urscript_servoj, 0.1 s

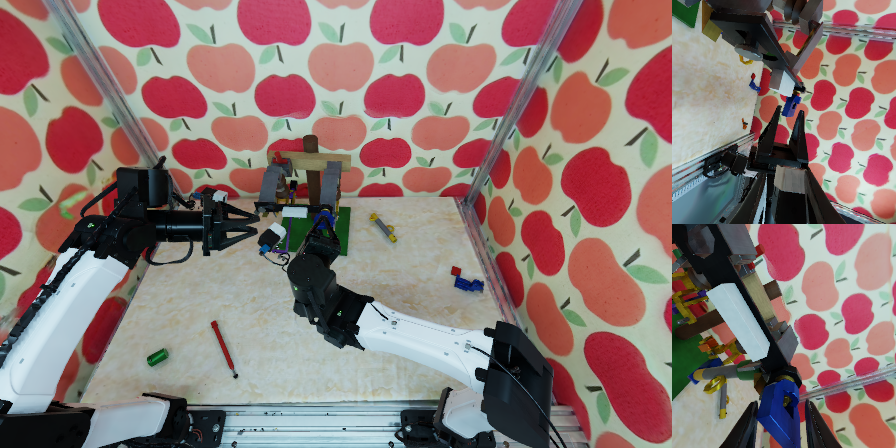R joints 61 88 65 23 64 -65, 327 -21 334, 100 -6 -1, -2 -41 91, 35. L joints -10 79 87 -47 57 -64, 298 114 372, 28 -90 -34, 23 -28 93, 29. Camera -59 -56 798, 65 0 -76, 0 -100 0
servoj([1.0727, 1.5422, 1.1289, 0.3970, 1.1233, -1.1291]) # right
rq_move(161) # right
servoj([-0.1665, 1.3757, 1.5173, -0.8243, 0.9981, -1.1238]) # left
rq_move(177) # left

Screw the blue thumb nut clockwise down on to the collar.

servoj([1.0710, 1.5501, 1.1259, 0.4051, 1.1448, -1.1284]) # right
rq_move(160) # right
servoj([-0.1636, 1.3625, 1.5243, -0.8282, 1.0050, -1.1238]) # left
rq_move(180) # left
